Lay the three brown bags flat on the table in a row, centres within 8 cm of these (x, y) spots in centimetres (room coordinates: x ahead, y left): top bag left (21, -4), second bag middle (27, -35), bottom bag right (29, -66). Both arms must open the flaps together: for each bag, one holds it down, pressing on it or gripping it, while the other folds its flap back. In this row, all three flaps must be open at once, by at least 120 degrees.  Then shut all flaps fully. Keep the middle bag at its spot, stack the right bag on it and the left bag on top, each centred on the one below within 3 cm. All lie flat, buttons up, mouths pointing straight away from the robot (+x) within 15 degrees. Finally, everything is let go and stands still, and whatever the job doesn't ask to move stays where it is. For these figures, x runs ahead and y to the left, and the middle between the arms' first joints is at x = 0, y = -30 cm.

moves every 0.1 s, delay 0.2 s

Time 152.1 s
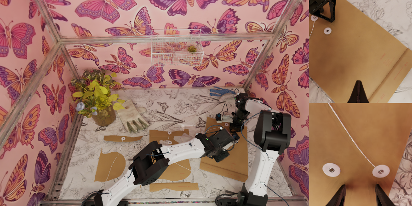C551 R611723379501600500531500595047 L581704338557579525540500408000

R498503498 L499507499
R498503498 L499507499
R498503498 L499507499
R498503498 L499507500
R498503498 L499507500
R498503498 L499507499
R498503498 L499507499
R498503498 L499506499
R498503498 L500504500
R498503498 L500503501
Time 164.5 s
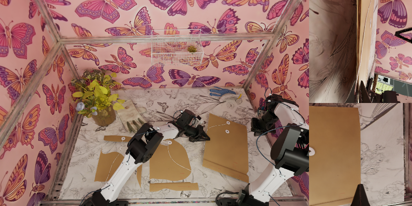C551 R628701358500600499595500470000 L571715359590539479537408489004

R499502501 L496481502499500496496
R499502501 L496483502499500497496
R500502501 L497486501
R500502500 L499490499
R500502500 L501495497
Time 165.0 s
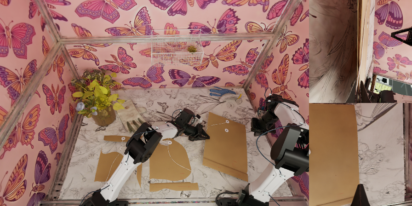C551 R628701358500600499595500469000 L570712360591537481536407490003

R500502500 L502497496
R500502500 L502497496
R500502500 L502497496
R500502500 L502497496
L502497496
L502497496
L502497497
L501497497
L501498498
L501498498
L501498499
L501498499
hold
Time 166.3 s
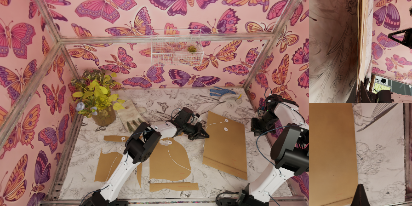C551 R627701358500600499595500469000 L570711361591537481536407491003

hold
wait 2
L483485495500499500497
L466470490500497500497
L455469485500496500497
L455474490502495498497
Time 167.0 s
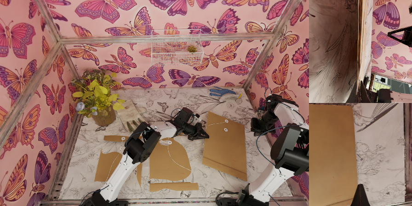C551 R627701358500600499595500469000 L568710359591537480536407492003

L458484494504494498498
L472496497504496498498
L473499496504496498498
L471498496505495497498
L462497493505494498498
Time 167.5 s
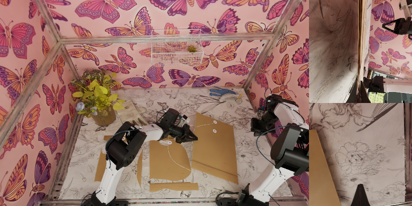C551 R627701358500600499595500469000 L550702352591537484537407497003

L472493498505495497498
L473491499506496497498
L470494497506496497498
L462498492505495498498
L471498496505496498498
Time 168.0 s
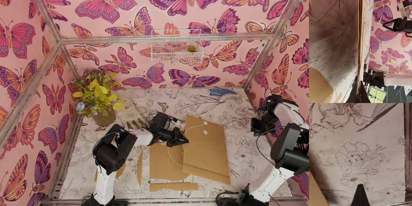C551 R627701358500600499595500469000 L537701348592537490537407499003

L472497496506496498498
L470497495506497498498
L461499490505496498498
L470499495505497498498
L471499494505497499498
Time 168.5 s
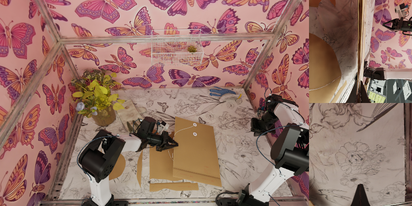C551 R627701358500600499595500469000 L523701344593537496537407502003

L469500492505497499498
L462501488504496499498
L460503489504495500498
L465505489503495501498
L475507490502497501498
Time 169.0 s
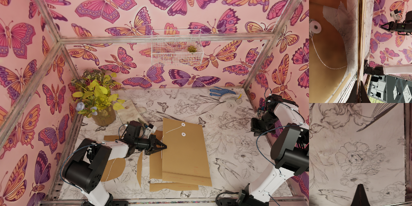C551 R627701358500600499595500469000 L508699340594535504535406502003

L480510491
L483512493
L484513493500500501498
L487511493
L491511493
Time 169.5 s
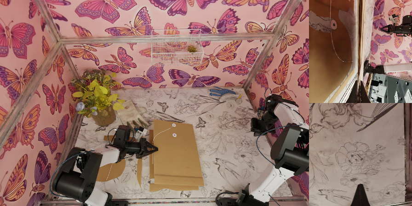C551 R627701358500600499595500469000 L498700338593535509535406502003

L494511495
L495513496
L495514496
L495516496
L496516497
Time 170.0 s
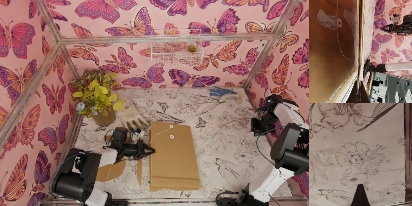C551 R627701358500600499595500469000 L496702337593535509535406501003

L497514498
L498511499
L498510499
L499510499
L499510499
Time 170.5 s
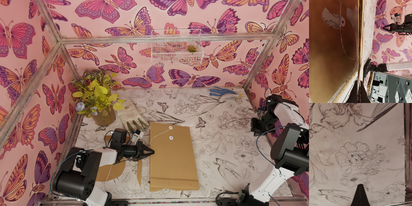C551 R627701358500600499595500469000 L495703336593535509535406501003

L499508499
L499504500
hold
hold
hold
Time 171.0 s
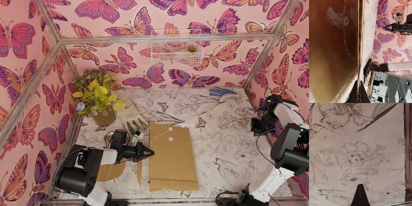C551 R627701358500600499595500469000 L494706336593536509536407502003

hold
R485500497501499503540 L501507500499499501498
R470500495502499507540 L501513500499499502498
R458498493504498510534 L502519500499498504498
R465491499506499507511 L501514502500498504498
R465486501509500507506 L502513503500498507524
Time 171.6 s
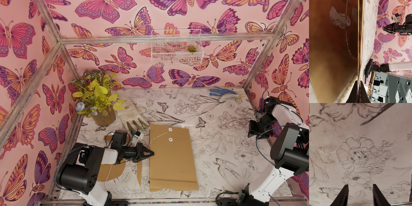C551 R623705355495600496595504470041 L494708336593536509536407502003

R463487501509500508500 L502516502499497510524
R455489498508499510500 L503519502499497513518
R465489501507500507500 L501516503499497511500
R464489501508500508500 L499514504499498508519
R462490500508501509500 L498512505499498506519
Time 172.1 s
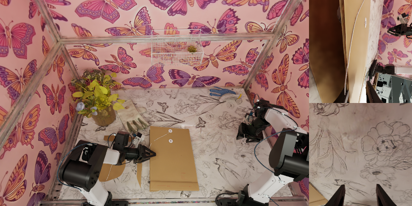C551 R608704352484599499595515472049 L495712335591541509541409501025

R454490497508500510500 L498510505499498505511
R465489501508500508500 L498507506500498504500
R464489502508500509500 L491505506500498506500
R462490501508501510500 L485505505500498507500
R453491498508500511500 L479505504500498509500
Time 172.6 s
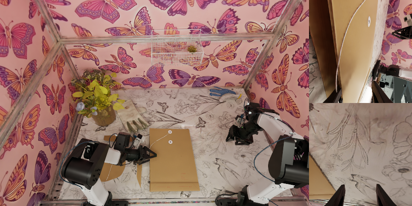C551 R594704349474597502593525474049 L495715335589544508544410502044

R464490500507500509500 L483503503500498508500
R464489502508501510500 L486499502501499512500
R462490502508501510500 L487497502501500515500
R453490498508500512500 L484495502501500519500
R463489501508500510500 L486498501500499516500
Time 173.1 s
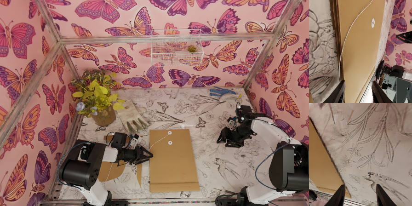C551 R581704347465593505590535476049 L490716335586550509550413502044

R464488503508501511500 L478493497498499517460
R461489503508501511500 L470487494496499518460
R453489499508500512500 L464477495497500520476
R463488502508500510500 L472481493497500517500
R463487504508501511500 L468488486494501518500
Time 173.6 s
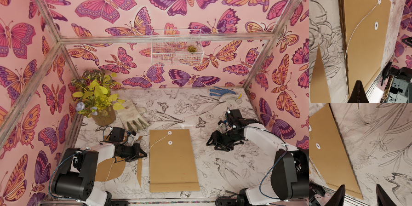C551 R566705343455589507586545478049 L484711337578562510563422500000

R460488504509501512500 L462494482492501519500
R452489500509500514500 L454490484493501520500
R463487503508500512500 L465490487496502517500
R462485506509501513500 L465493484496503517500
R459484506509501513500 L460497482495503518500
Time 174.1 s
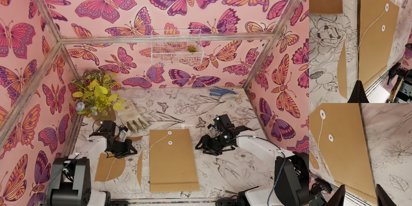C551 R552706339446584508582555481049 L471705337566574510575433502000

R450486501509500514500 L453497484495503520500
R461484504509501512500 L462496487496503516500
R461483507509501513500 L463497485496504517500
R458482507510502515500 L460499483495504518500
R450483503510500516500 L453498484495503520500
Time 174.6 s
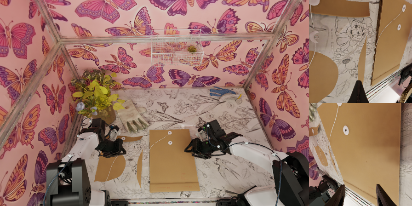C551 R538706337438578510576563484049 L458704336554584509584446502000

R461484504508500513500 L463497487495503516500
R460484507508501513500 L463498486495504516500
R458485507509502514500 L460499485494504517500
R450487502509501515500 L453500484494503519500
R462487505508502512500 L463500486494502516500
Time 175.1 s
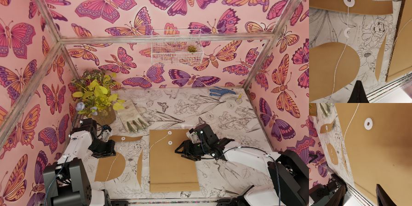C551 R524705334429569512568572488049 L445704334540591508592460500000

R461484508509503513500 L468504486493503516500
R457483508510503514500 L470507486493503517500
R450486504510501516500 L467509487493503519500
R461486505509502513500 L473507489494502516500
R461485507509502514500 L475511488493501518500
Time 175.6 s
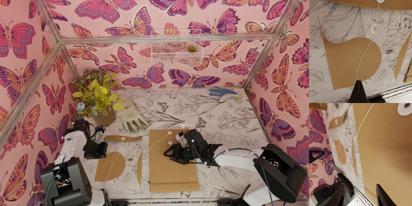C551 R509707331422561512560579491049 L433706332524597506597476499000

R458484508510503516500 L477516487493501520500
R459487506510502515500 L479516487493500519500
R460487507509502513500 L480516489494500514500
R462482510509503512500 L481515492495499510500
R466478512509503511500 L484513492495499507500
